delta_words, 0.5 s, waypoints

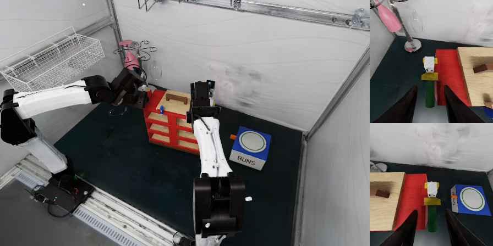R 87 551 568, 23 64 73, 95 -1 -30, 56. L -185 553 655, 23 65 73, 96 -1 -30, 51. Camera 817, 0 73 68, 100 0 0

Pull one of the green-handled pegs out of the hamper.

R right 1 away 1 tipaway 0 close 10 L right 1 down 1 tipaway 0 close 11
